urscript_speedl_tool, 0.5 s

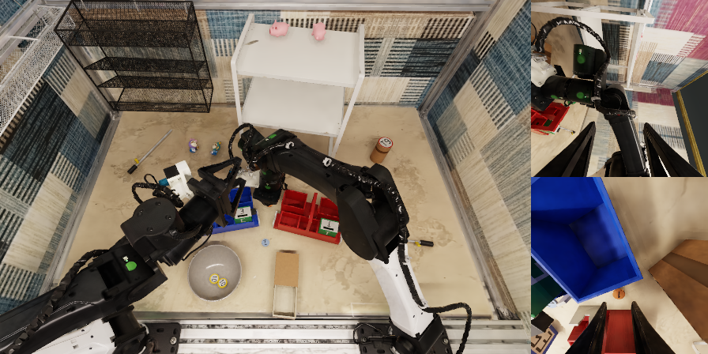R 0 704 355, -6 100 1, 27 1 96, 33. L -59 443 275, 57 6 82, -3 -99 10, 60. Camera 744, -1 86 52, 100 1 0

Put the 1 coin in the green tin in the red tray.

speedl(in_tool([0.000, -0.001, 0.003, 0.01, -0.02, 0.00]), a=5) # right
rq_move(166) # right
speedl(in_tool([0.000, 0.000, 0.000, 0.00, 0.00, 0.00]), a=5) # left
rq_move(93) # left
